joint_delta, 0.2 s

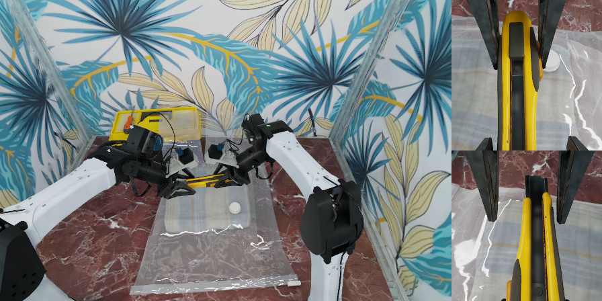R joints 19 114 108 -71 -49 -74, 350 -40 210, -14 76 -63, 98 18 -1, 35. L joints -23 95 81 -41 42 43, 331 38 215, 12 -78 -61, -99 -16 1, 51. Camera -79 -59 798, 68 -1 -73, 0 -100 1

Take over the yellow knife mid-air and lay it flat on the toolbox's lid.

R500500500500500500465 L496501496514480487497
